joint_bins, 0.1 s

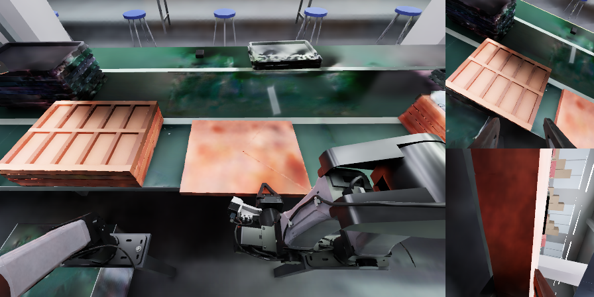R joints 87 105 21 6 74 -11, 168 -126 13, 96 -1 -28, 28 0 96, 32. L joints 24 55 104 -86 7 -9, 174 370 409, 76 22 -61, 41 -89 18, 49. Camera -86 -5 551, 62 2 -79, 1 -100 -1

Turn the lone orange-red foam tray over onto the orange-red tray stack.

127 112 127 113 136 121 0 128 128 128 128 128 128 139
